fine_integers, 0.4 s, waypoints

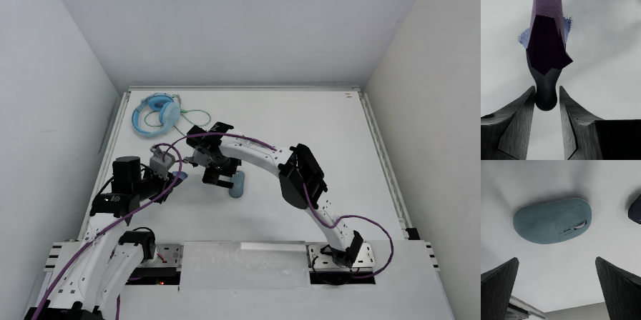R 260 35 82, 9 -4 -100, 97 -24 10, 87. L 204 255 111, 62 -35 -71, -50 -86 -1, 25. Camera -110 13 856, 49 0 -87, 0 -100 0
26039,3530,8242,24057,18807,681,8722,20391,25515,11095,26440,-7227,11034,2517

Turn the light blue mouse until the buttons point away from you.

25177,-3153,13414,25477,17428,1332,8794,21483,20706,9804,26785,-5639,12063,0
